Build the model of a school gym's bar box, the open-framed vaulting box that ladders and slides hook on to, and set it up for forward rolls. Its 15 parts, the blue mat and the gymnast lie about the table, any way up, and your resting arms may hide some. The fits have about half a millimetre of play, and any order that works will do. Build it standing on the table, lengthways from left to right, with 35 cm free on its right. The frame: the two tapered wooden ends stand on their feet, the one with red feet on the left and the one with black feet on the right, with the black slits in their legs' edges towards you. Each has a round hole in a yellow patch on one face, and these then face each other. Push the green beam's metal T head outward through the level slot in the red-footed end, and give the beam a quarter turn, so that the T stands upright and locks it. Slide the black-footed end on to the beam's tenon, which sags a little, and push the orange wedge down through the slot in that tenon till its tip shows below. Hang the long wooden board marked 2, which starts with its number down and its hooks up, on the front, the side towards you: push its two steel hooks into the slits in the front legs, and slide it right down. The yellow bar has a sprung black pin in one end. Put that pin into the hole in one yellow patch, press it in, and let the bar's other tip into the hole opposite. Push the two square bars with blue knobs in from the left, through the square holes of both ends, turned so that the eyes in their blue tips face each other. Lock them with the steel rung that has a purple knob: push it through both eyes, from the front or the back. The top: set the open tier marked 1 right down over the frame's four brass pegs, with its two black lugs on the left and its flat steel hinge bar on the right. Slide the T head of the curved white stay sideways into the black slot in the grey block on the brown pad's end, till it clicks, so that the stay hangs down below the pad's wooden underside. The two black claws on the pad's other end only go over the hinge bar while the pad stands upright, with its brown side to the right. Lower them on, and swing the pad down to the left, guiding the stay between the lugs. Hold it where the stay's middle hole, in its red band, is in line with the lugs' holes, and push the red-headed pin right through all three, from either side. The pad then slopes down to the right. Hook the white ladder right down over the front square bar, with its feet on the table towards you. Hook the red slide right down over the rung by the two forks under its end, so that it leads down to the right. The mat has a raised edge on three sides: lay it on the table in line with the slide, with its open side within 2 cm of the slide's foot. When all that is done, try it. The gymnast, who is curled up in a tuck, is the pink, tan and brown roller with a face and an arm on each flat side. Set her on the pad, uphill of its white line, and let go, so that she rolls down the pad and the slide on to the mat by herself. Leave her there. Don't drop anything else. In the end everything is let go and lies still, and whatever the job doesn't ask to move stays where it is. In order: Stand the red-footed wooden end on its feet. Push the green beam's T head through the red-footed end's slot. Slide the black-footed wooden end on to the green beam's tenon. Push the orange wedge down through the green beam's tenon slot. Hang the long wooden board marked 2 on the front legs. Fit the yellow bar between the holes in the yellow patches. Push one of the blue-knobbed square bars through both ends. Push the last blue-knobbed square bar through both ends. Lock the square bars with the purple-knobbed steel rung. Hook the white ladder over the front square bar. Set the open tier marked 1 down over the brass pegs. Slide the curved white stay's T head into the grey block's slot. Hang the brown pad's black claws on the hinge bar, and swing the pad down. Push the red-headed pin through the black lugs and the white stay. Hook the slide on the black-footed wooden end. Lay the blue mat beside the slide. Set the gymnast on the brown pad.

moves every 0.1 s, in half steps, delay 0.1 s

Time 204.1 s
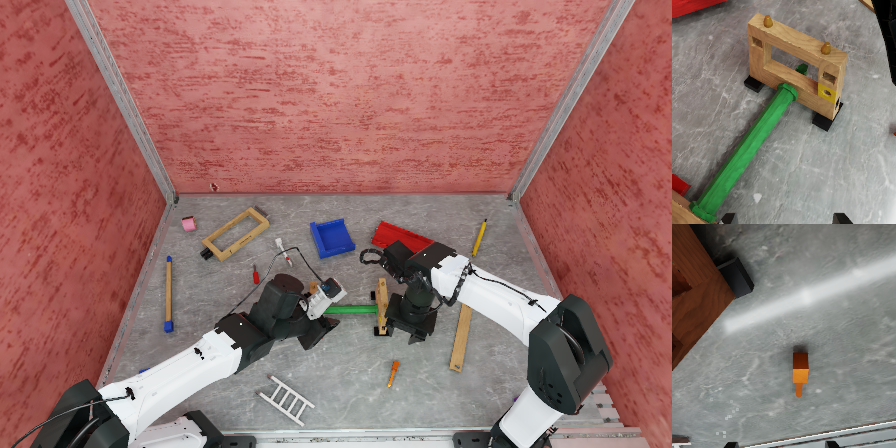C550 R540696330488597481593504463039 L502684338565563543555500417042

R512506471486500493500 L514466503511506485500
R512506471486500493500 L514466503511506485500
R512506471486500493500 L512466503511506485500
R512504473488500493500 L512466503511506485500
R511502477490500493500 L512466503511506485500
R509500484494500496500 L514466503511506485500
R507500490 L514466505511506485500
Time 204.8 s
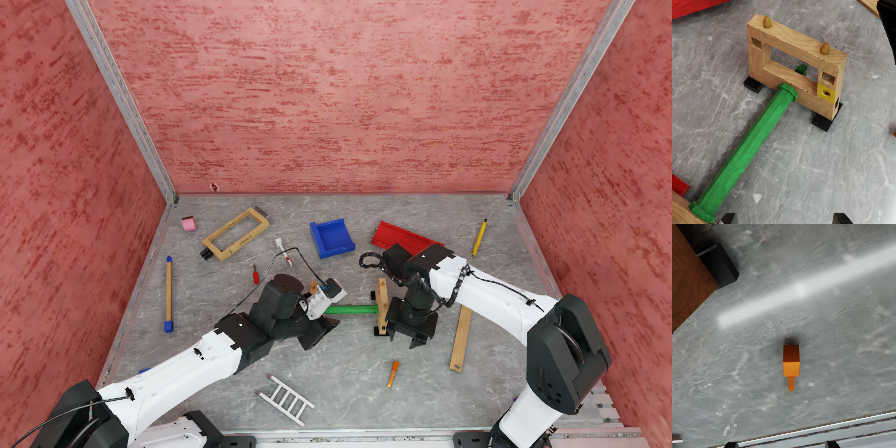C550 R540697328490597477593501463039 L502684338565562543555500416042

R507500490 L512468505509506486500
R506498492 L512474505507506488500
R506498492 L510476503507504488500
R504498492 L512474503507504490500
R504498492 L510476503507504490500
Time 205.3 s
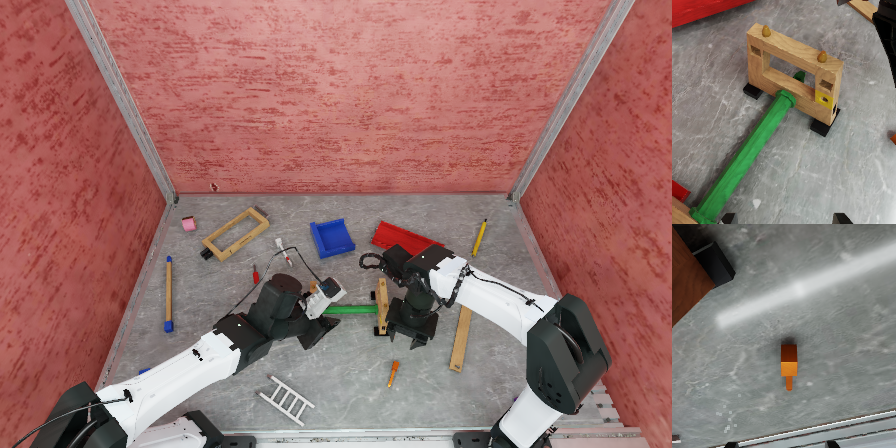C550 R541697327490597477593501463039 L502683338567561543554500416042

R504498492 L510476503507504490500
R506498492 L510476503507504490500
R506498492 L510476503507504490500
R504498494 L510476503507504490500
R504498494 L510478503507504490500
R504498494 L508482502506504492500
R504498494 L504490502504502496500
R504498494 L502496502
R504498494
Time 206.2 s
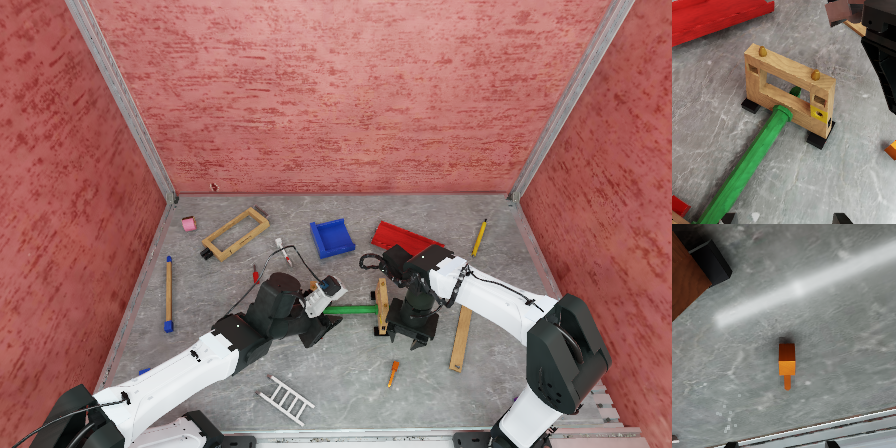C550 R541697327490597476593500463039 L503681339570557544553500415042

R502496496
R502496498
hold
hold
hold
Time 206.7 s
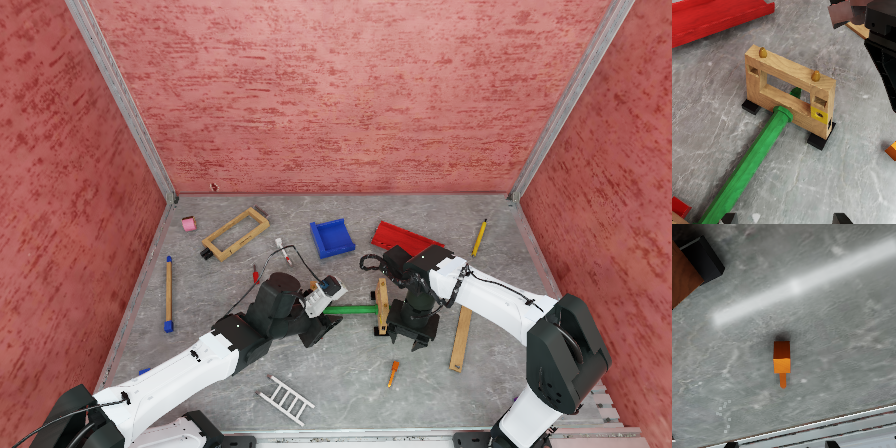C550 R541697326491596475593499463039 L503680339570557544553500415042

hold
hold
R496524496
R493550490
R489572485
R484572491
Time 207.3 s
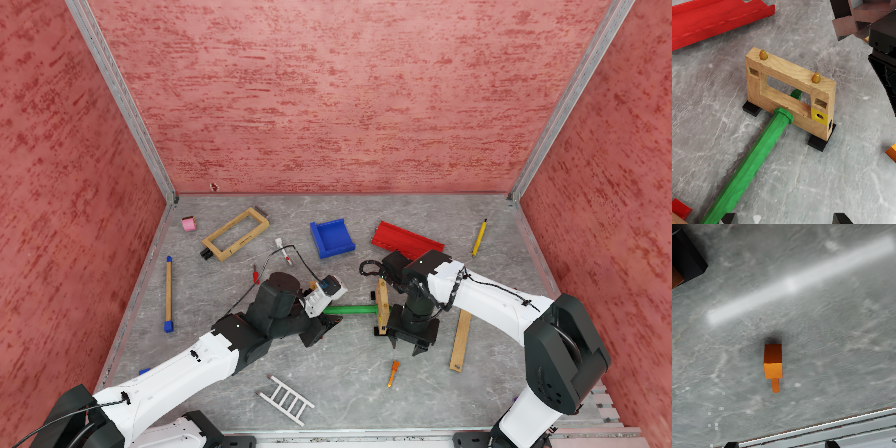C550 R542701324493596473593497464039 L503680339570556544553500415042

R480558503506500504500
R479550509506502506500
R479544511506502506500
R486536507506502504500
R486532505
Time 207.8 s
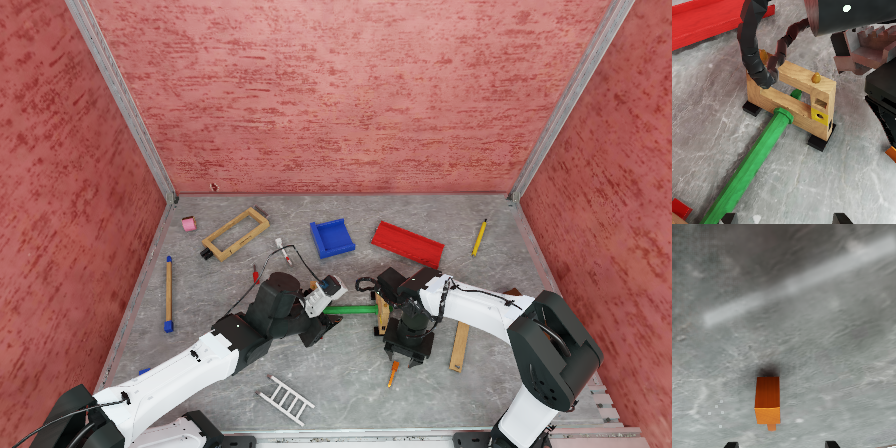C550 R541711321493596473593497464039 L503680339570556544553500415042

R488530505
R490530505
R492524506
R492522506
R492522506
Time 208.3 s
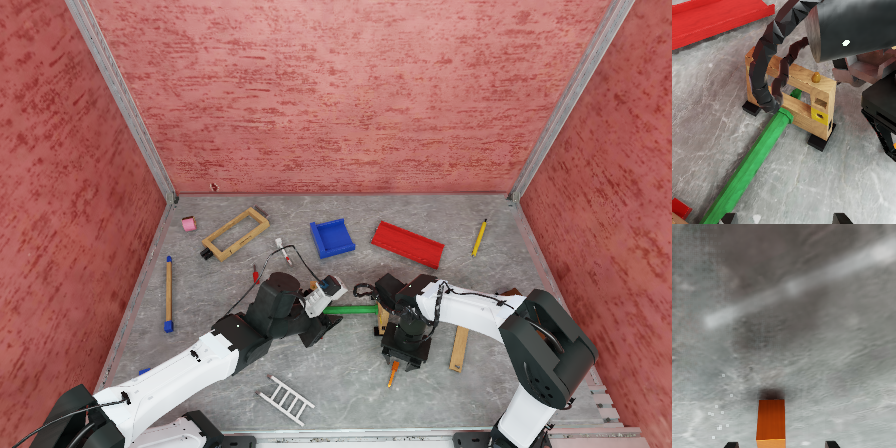C550 R540715321492596474593498464039 L503680339570556544553500415042

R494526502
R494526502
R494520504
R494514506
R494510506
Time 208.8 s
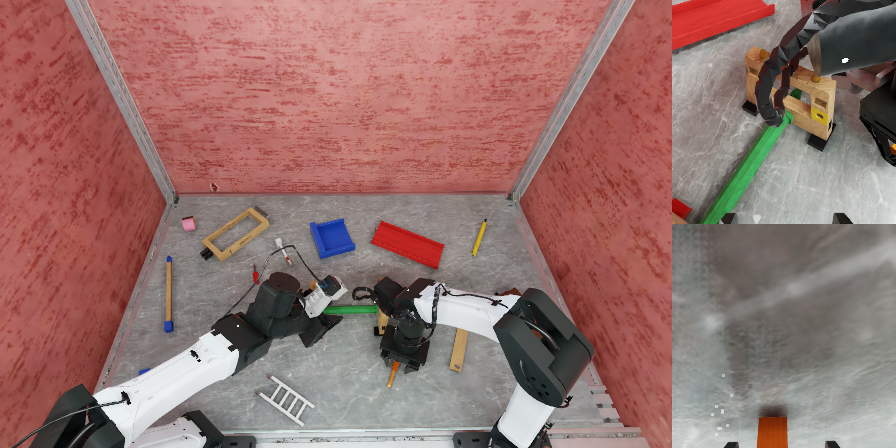C550 R540717320492596474593498464039 L503680339570556544553500415042

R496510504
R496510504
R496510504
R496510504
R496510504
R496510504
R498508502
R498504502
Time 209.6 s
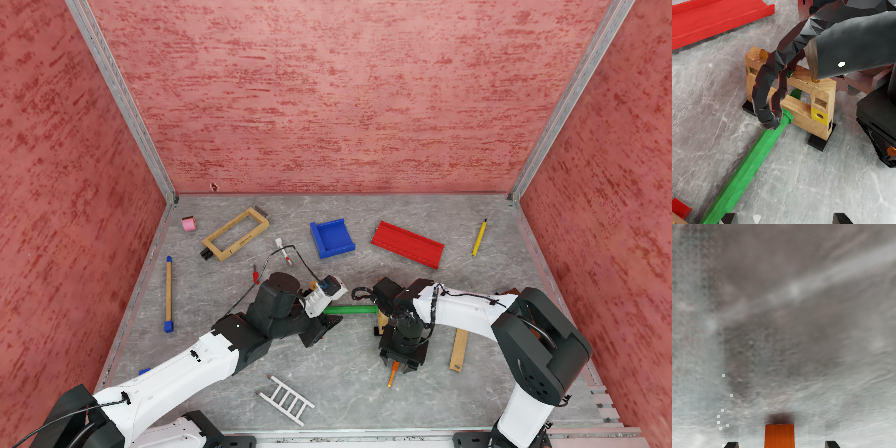C550 R539718321491596475593499464039 L503680339570556544553500415042

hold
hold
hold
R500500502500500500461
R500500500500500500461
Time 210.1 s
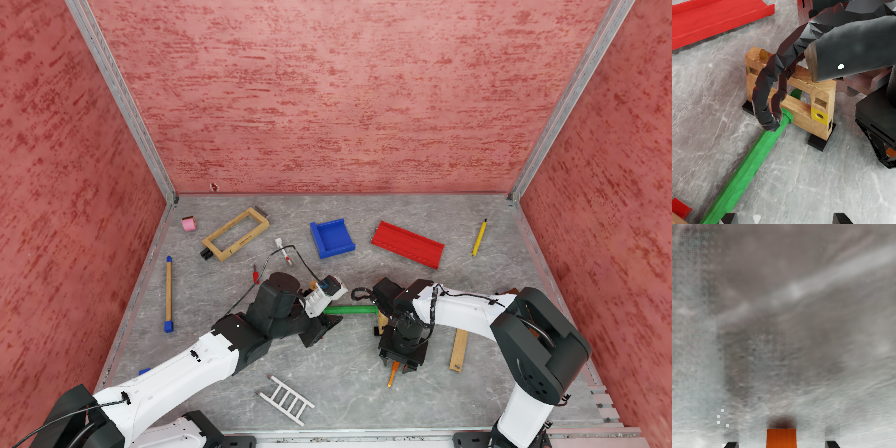C550 R539718321491597475593499464028 L503680339570556544553500415042

R500500500500500500484
R504506498498500498486
R506506498498500498488
R504506498498500498488
R504506498498500498488
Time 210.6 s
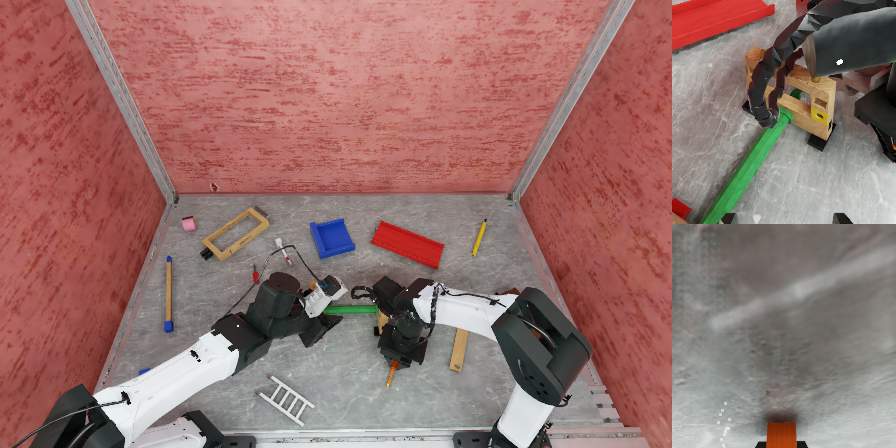C550 R538718321490596476593500463012 L503680339570556544553500415042

R504506498
R504506498
R504506498
R504506498
R504506498
R504506498
R504506498
R504506498
R504498498
R504488498
R504470500500498500490
R504452500
R512430505504492504490
R519412513509484511490
R535402518513472519490
R547402521517462523490
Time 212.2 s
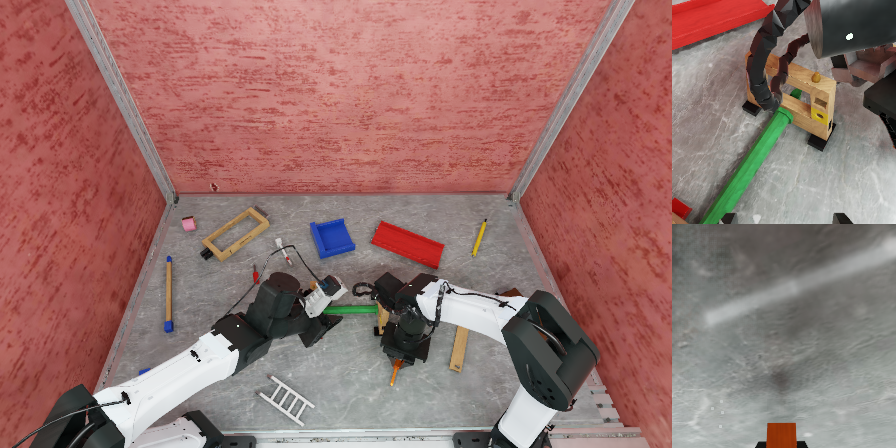C550 R540711321491596475594501467012 L503680339570556544553500415042

R551410521517456525490
R547418517519450527490
R539426518520446529490
R533432520522444531490
R525436521524444533490
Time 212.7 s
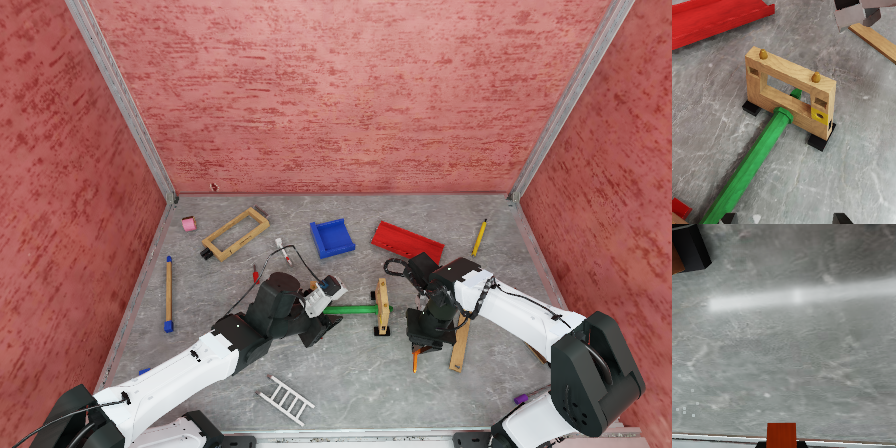C550 R550700325482596480598516489012 L503680339570556544553500415042

R519440525526446535490
R512442529530446536490
R506444532532448538490
R502446536536448538490
R498448540538450538490
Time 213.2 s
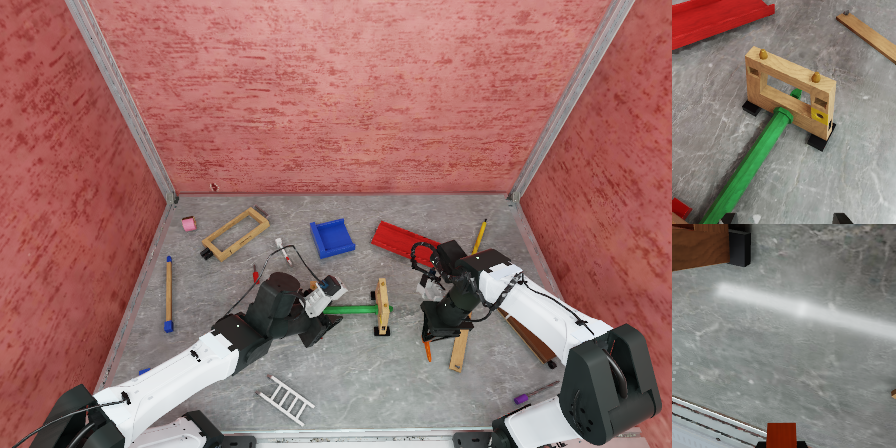C550 R554694330470594484593532519012 L503680339570556544553500415042

R494450544540452540490
R491450550544454540490
R489454553546454541490
R487456557548456541490
R485460559550456541490
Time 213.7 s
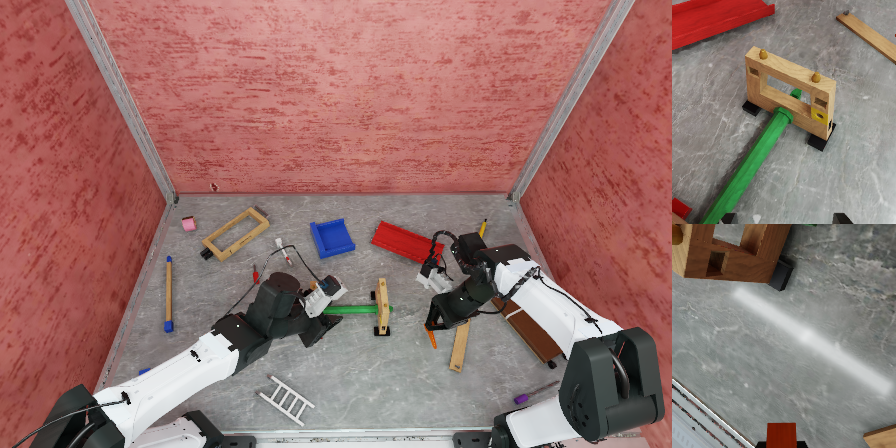C550 R556691336456589489577544546012 L503680339570556544553500415042

R483464561550458541490
R481468561550460539490
R481468563552462539490
R481468563554464541490
R481468563556464541490
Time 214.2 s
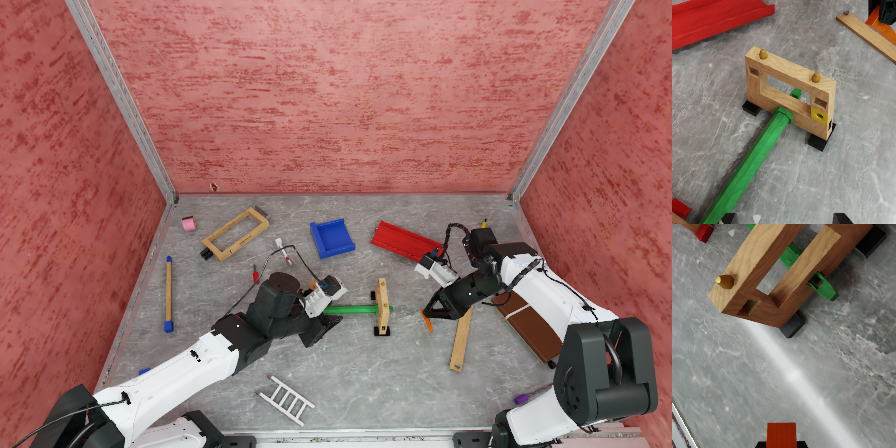C550 R555690344441580496556545569012 L503680339570556544553500415042

R479470559556466541490
R477472555556466541490
R475476549556468541490
R474478543554470543490
R472482535554470543490
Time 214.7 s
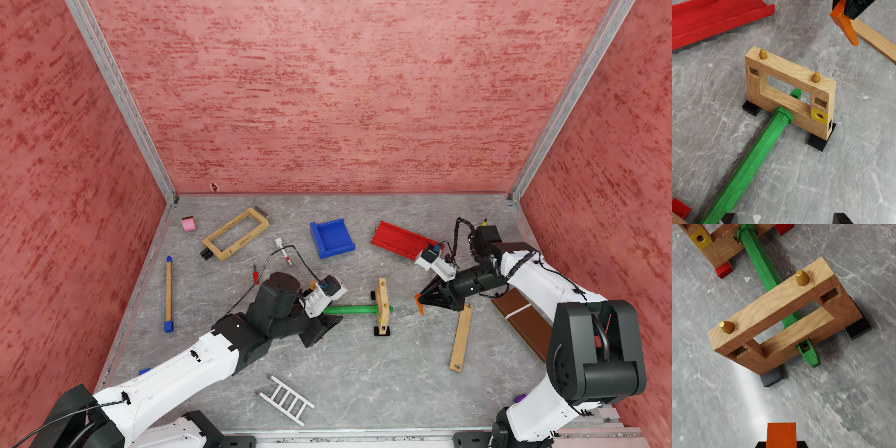C550 R552691353426567503534534588012 L503680339570556544553500415042

R470484530554472545490
R467484522552472547490
R465482516550474547490
R473476515540480538490
R475474509536484534490
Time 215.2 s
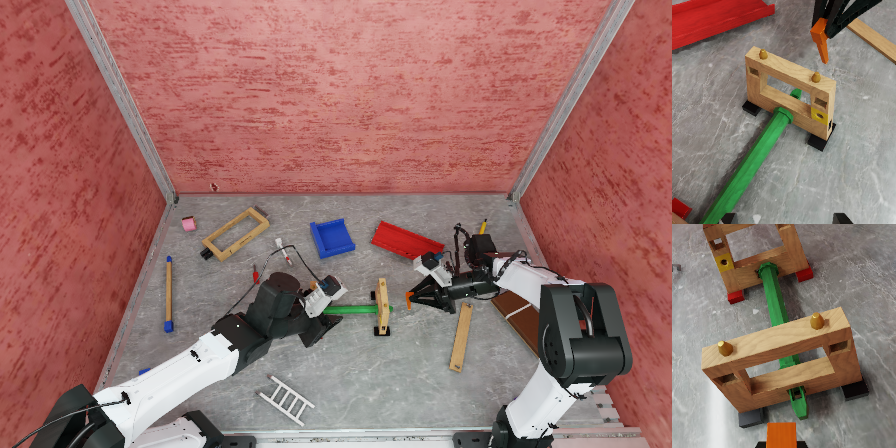C550 R547694355413549503514518597012 L503680339570556544553500415042

R480472505532486532490
R480476499526486529490
R480480499525488527490
R478478495523488527490
R478478491521488527490
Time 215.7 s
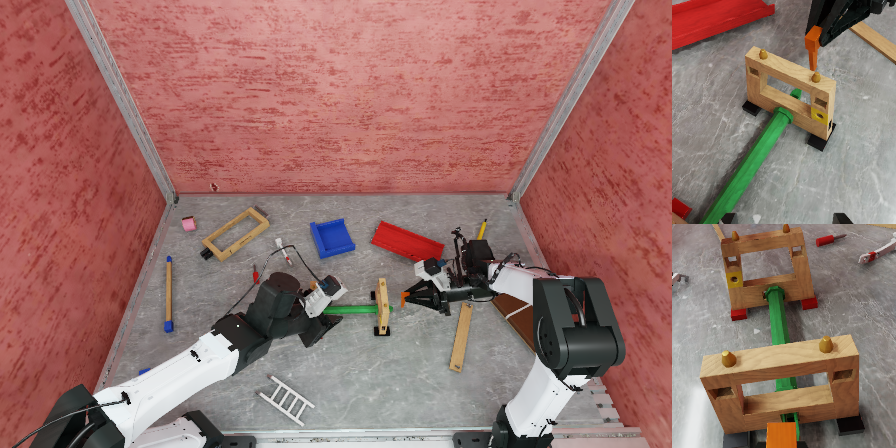C550 R544695356407538503506507600012 L503680339570556544553500415042

R480476495519488523490
R486476497515492519490
R490474499511494515490
R494474500509496513490
R494474500507496512490
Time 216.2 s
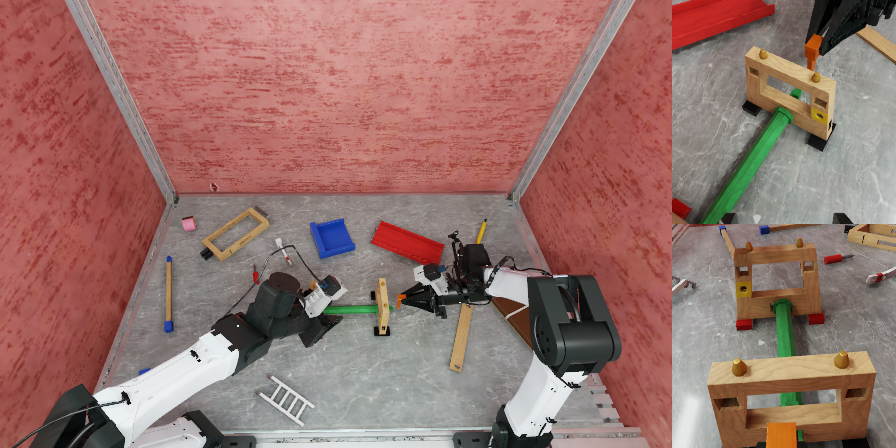C550 R542695355405532501502502600012 L503680339570556544553500415042

R494476500507496512490
R494476500505496510490
R496476498505496510490
R496478498505496510490
R496478498505496510490
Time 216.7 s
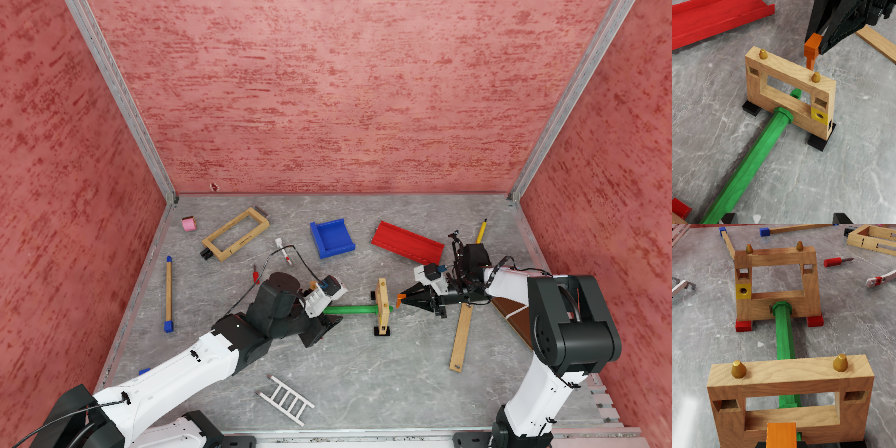C550 R542695355405531502502501600012 L503680339570556544553500415042

R496478500503496510490
R496476500503496510490
R496476500503498510490
R496474502505498510490
R496472502505498510490
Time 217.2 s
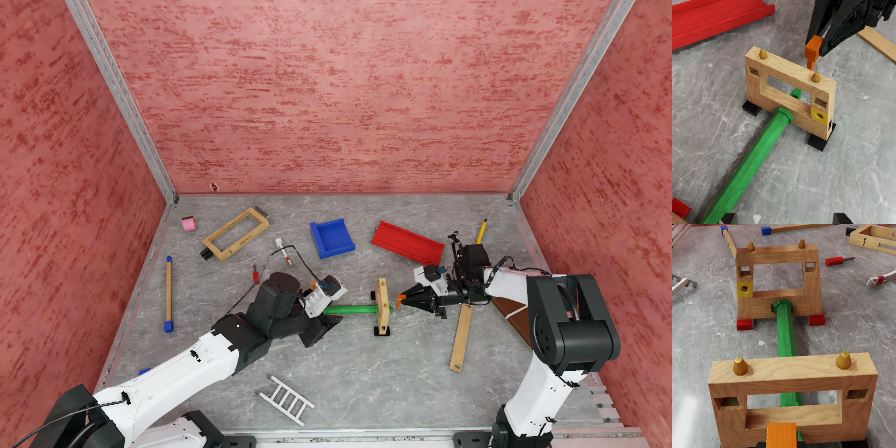C550 R542695355405531501501500600012 L503680339570556544553500415042

R496474500503498510490
R496474500503498510490
R496474500503498510490
R496472500503498510490
R496472500503498510490
R496476500504498508490
R496476500504498508490
R496478500504498508490
R496478502504498506490
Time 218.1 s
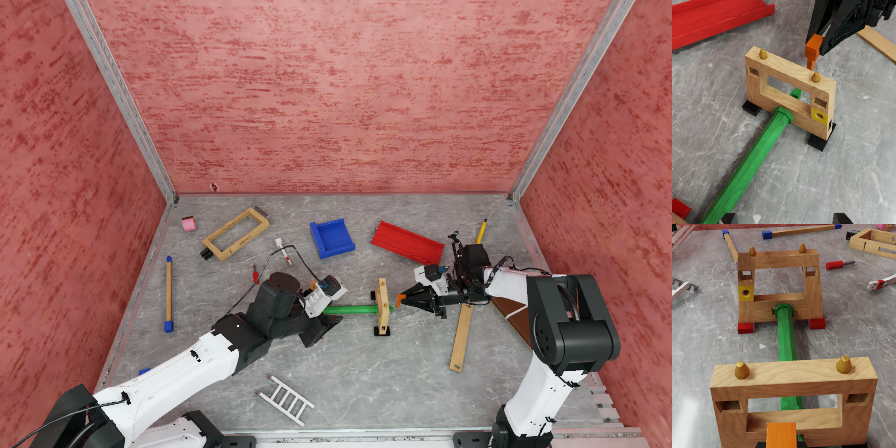C550 R542695355405530501501500600012 L503680339570556544553500415042

R498478502504498506490
R498478502504498506490
R496470502506498508490
R494460504509498513490
R494462504509498513490
R496464504507498510490
R498474500506498506490
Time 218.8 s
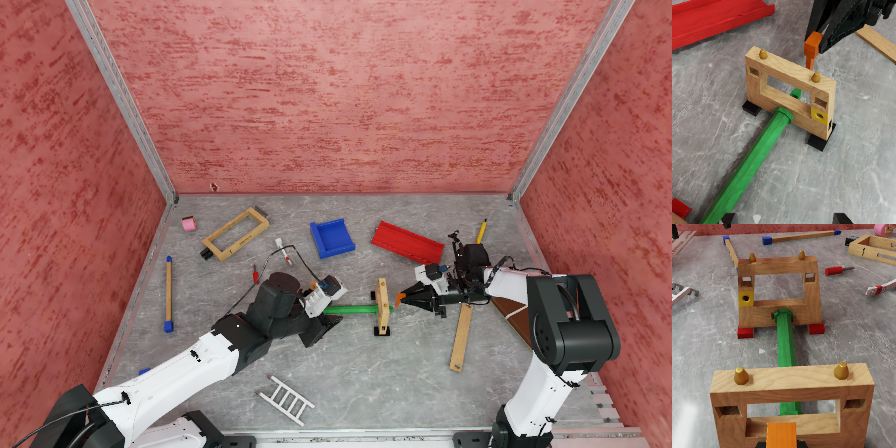C550 R542694355404528501501500600012 L503680339570556544553500415042

R498482498
R500486498504498502490
R500486498
R498486500
R498486500
R500486502
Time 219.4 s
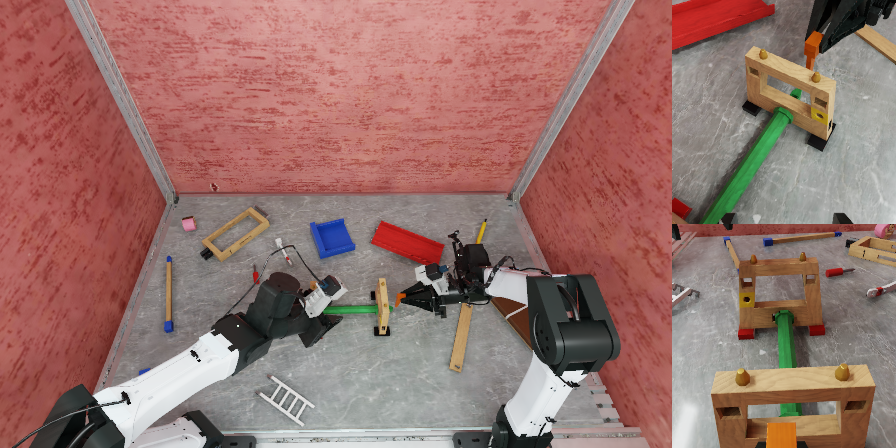C550 R542694355404528501501500600012 L503680339570556544553500415042

R500486502
R498486502
R498486502
R498486502
R498486502
R500486502
R500486502
R500486502
R498486502
R498486502
R500486502
R500486502
R500486502
R500486502
R500486504
R498486502
R500486504
R500486504
R498486504
R498486504
R498486504
R500490502
R500496500500500500490
R500500500
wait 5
R494502502
R490502503500498502490
R488504503
R486506505
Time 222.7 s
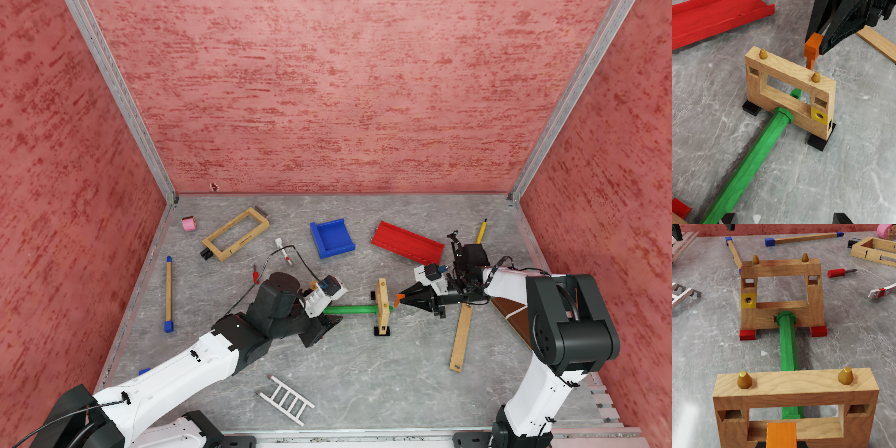C550 R541694354404528500500500600012 L503680339570556544553500415042

R485508509500498502490
R488510507
R486512507500498502490
R485508509
R485508509500498504490
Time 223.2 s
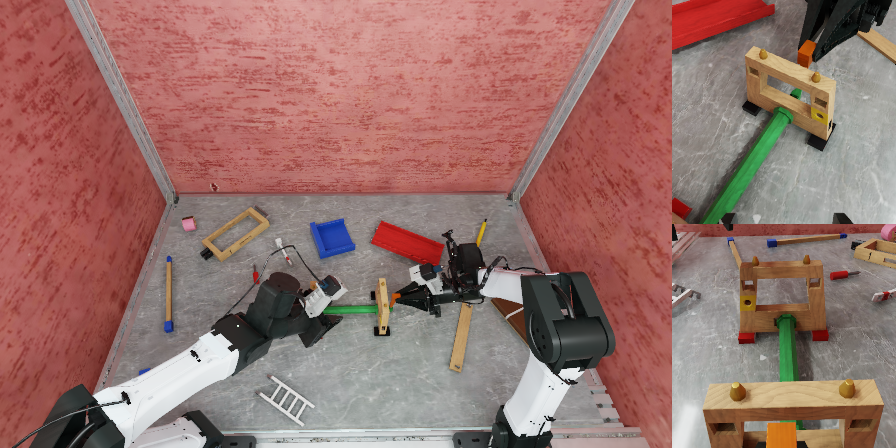C550 R538695355404527499498499600012 L503680339570556544553500415042

R490512507
R492514508
R494514506
R494516504
R496518502
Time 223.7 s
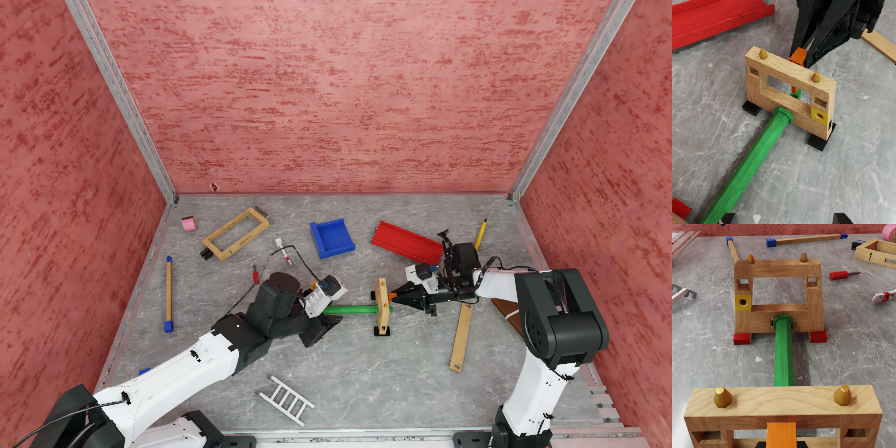C550 R537696356404527498498499600012 L503680339570556544553500415042

R498520498
R498516496
R498512496
R498508496
R498508496
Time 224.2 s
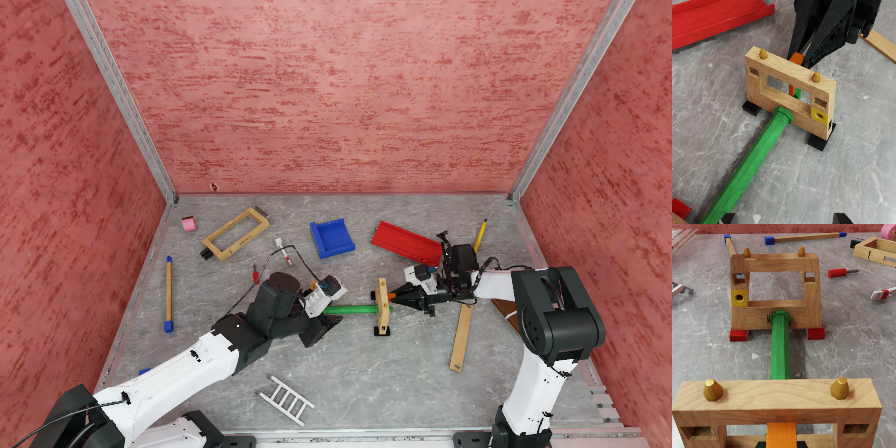C550 R536698357404527498498498600012 L503680339570556544553500415042

R498508494
R500508494
R500508494
R500508494
R498508494
R500508494
R500506496
R500504496
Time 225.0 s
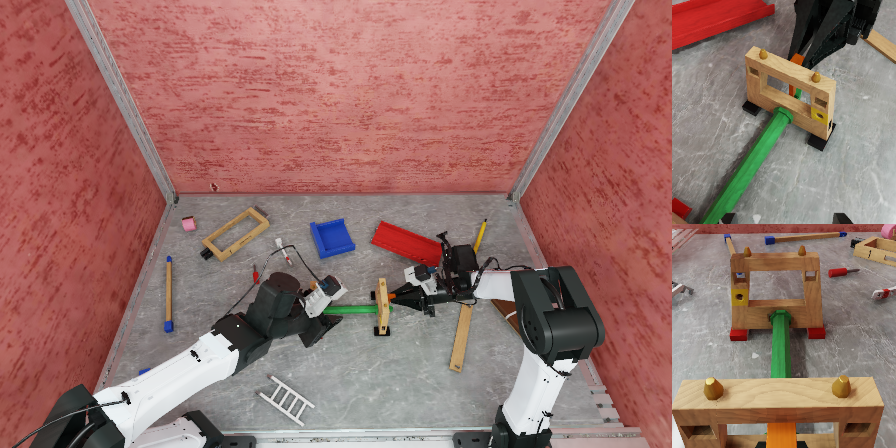C550 R536698357404527498498499600012 L503680339570556544553500415042

R500504496
R498504496
R500504496
R498504496
R500504496
R500504496
R500504496
R500504496
R500504496
R500504496
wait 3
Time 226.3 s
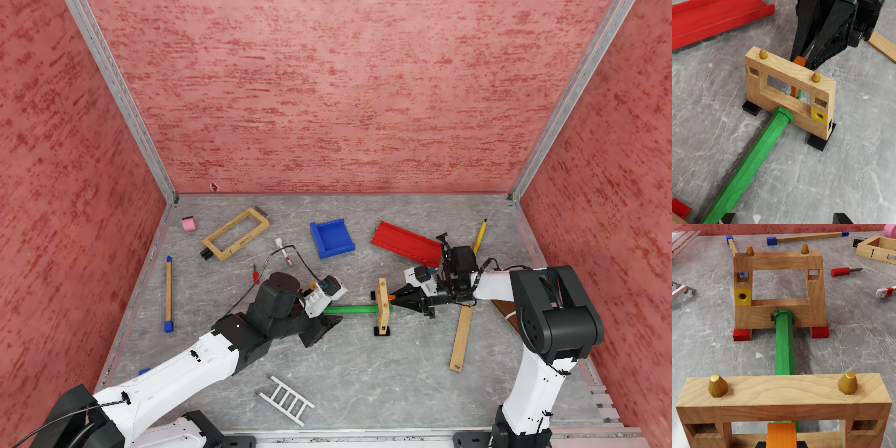C550 R536699356403526498498500600012 L503680339570556544553500415042

hold
R500502502
R498506502502500500490
R498508502
R498508500
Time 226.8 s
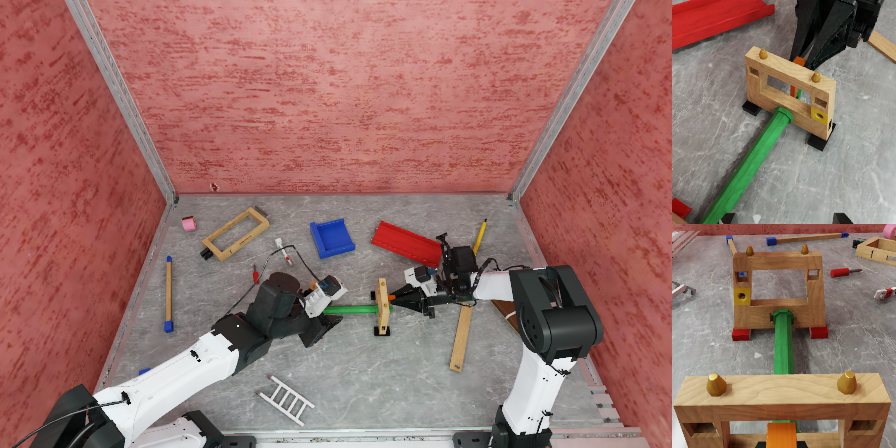C550 R536699356403526498497499600012 L503680339570556544553500415042

R498510502
R498512500
R498514500500500498490
R496516500
R496516502500500496490
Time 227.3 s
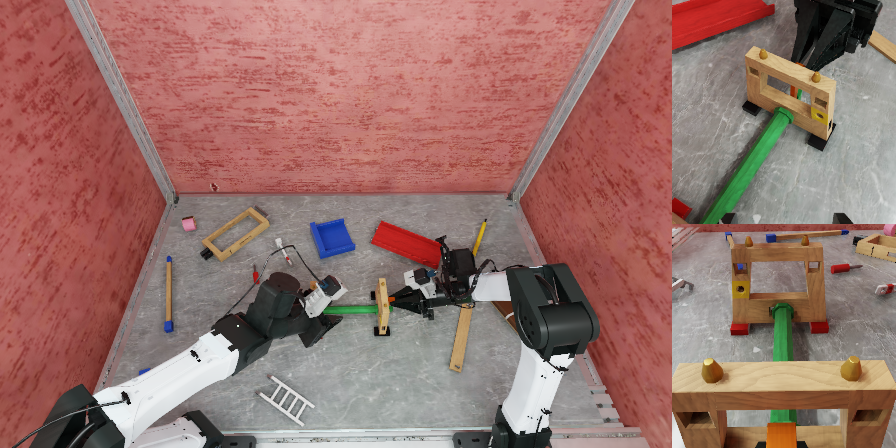C550 R536701356403526498498499600012 L503680339570556544553500415042

R496518502
R498518502
R498520502500500494490
R496522502500500494490
R496522502500500494490
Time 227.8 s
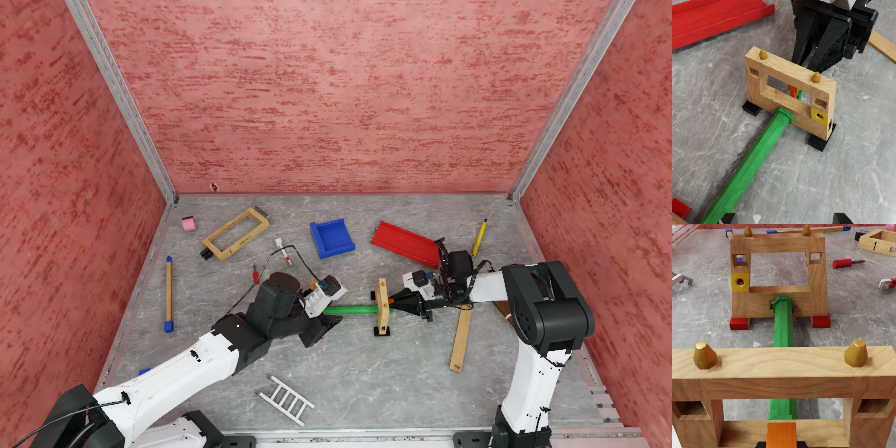C550 R536704356403526497497499600012 L503680339570556544553500415042

R498518502500502494490
R498514502502502492490
R498510502502502494490
R498510502500502492490
R498510502500502492490
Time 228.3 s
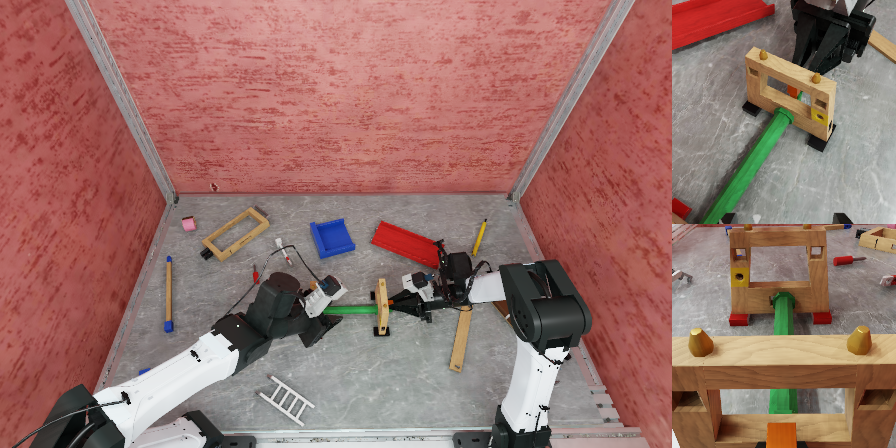C550 R536705356403526497497499600012 L503680339570556544553500415042

R498510502500500492490
R498510502500500492490
R498510502500502492490
R498510502500502492490
R498510502500502492490
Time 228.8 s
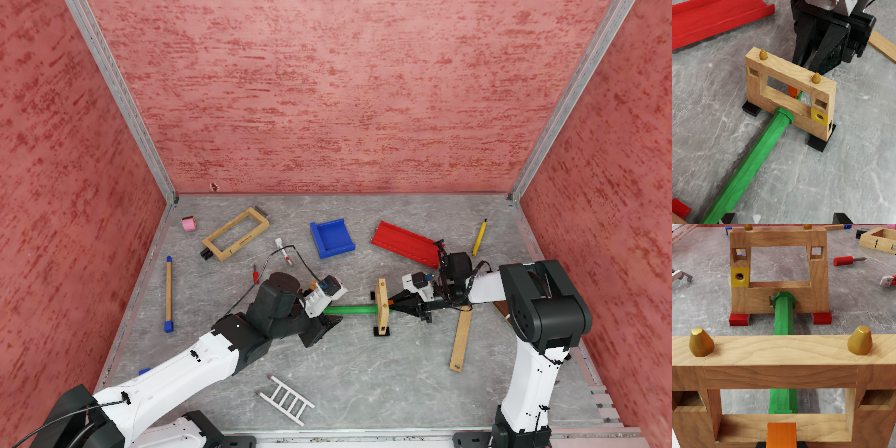C550 R536705356403525497497499600012 L503680339570556544553500415042

R498510502500502492490
R498510502500502492490
R498510502500502492490
R498510502500502492490
R498510502500502492490
R498510502500502492490
R500510502500502494490
R500508502500502494490
R502508502500502494490
R502508502500502494490
R502508502500502494490
R502508502
R502508502
R502508502
R502506502
R500498502500500498519
R500490502502500502520
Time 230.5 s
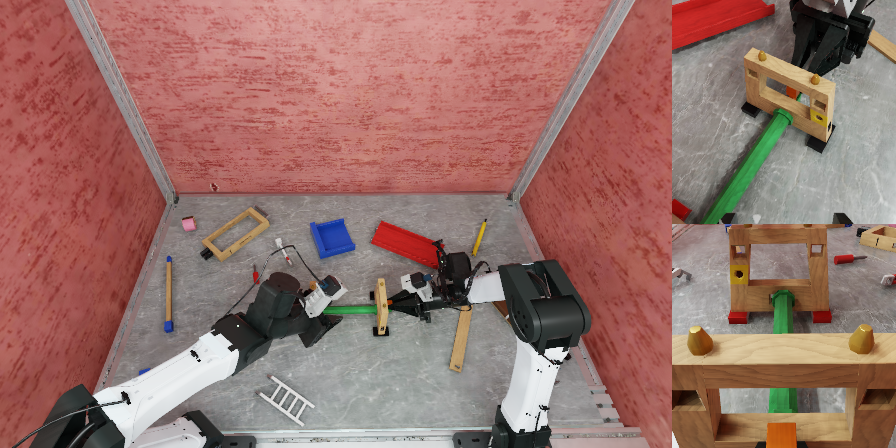C550 R535706356404527497497498600013 L503680339570556544553500415042

R500482502504498506516
R500468502505496512500
R500466502505496514500
R500466502505496514500
R502464502505496514500
R504464502505496514500
R514464503505496514500
R522462505503496514500
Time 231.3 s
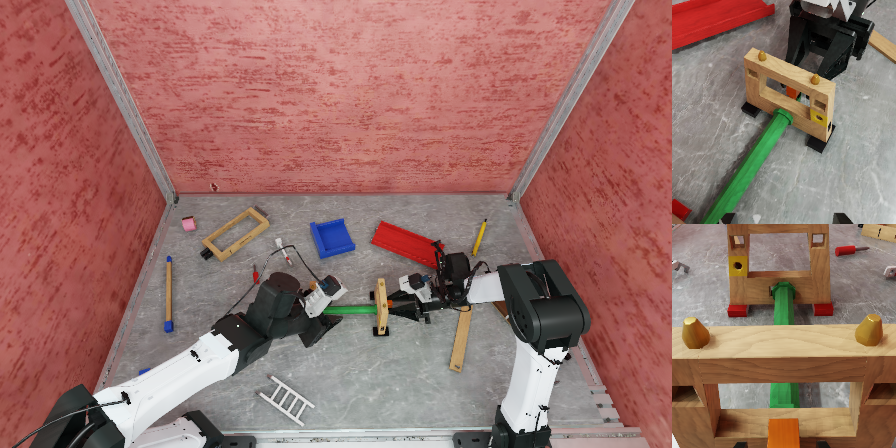C550 R535707356404529498497499600031 L503680339570556544553500415042

R536456508505498514500
R550454509503498514500
R554452503497500512500
R550450497491500512500
R539452488480502503500
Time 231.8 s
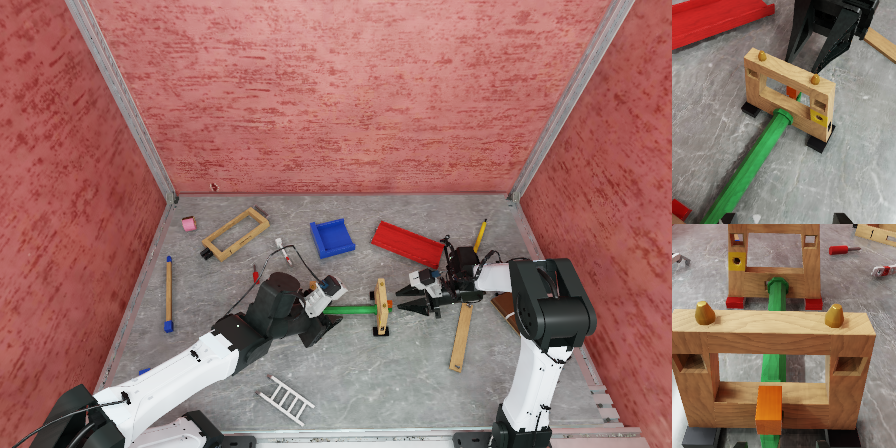C550 R542703358405531498496495600031 L503680339570557544553500415042

R531452486470504496500
R525452487463508486500
R523446491461512480500
R524440495461518476500
R526436499461522474500
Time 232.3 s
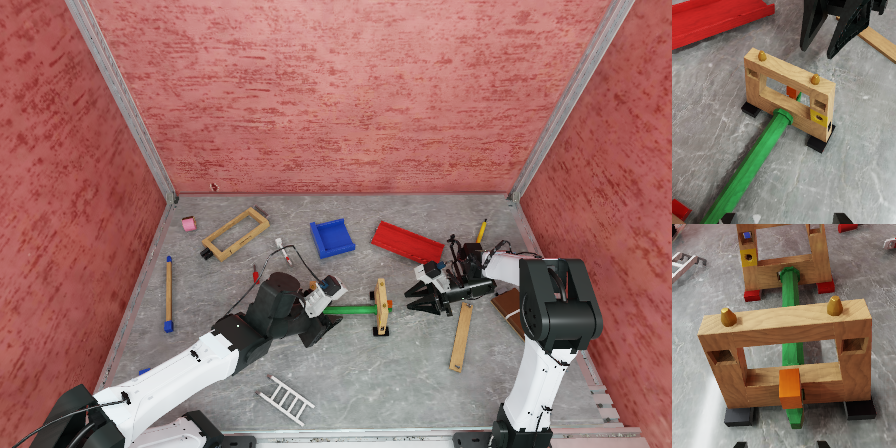C550 R546700356408538493497511599031 L503680339570557544553500415042

R528440500459526472500
R528446500457528472500
R530450498457532472500
R530450496459534472500
R532450496463536472500
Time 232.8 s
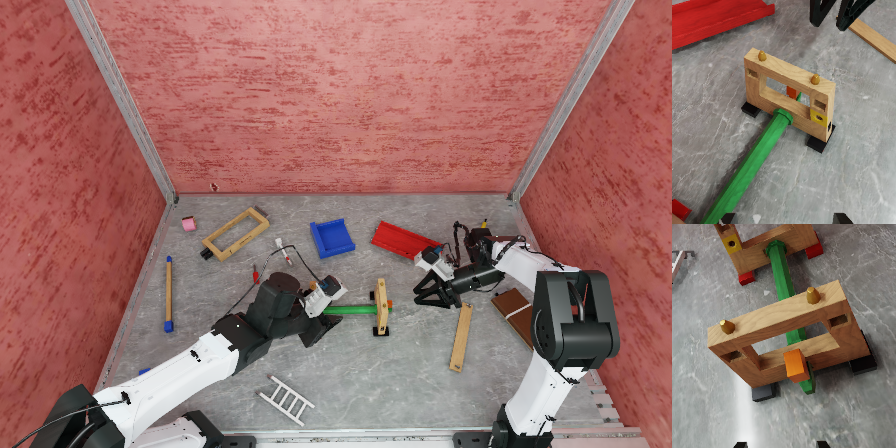C550 R551693355419558493515533593031 L503680339570557544553500415042

R532450496465536472500
R532452498467538474500
R534454498469540474500
R534458496471542474500
R536458496473544474500
